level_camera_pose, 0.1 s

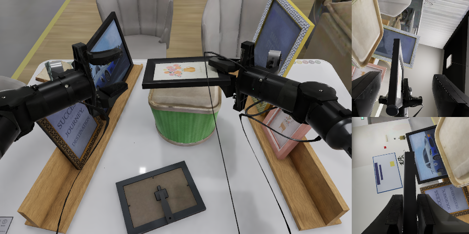R 86 375 481, -71 17 69, 1 97 -23, 13. L -126 351 445, 69 15 71, 0 -98 21, 59. Camera 706, -1 75 67, 100 1 0
R521594370429517569501597477013 L468588361569515571500402521059

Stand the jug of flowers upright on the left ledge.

R521590368428514568499598479000 L469588362569515571500402521061
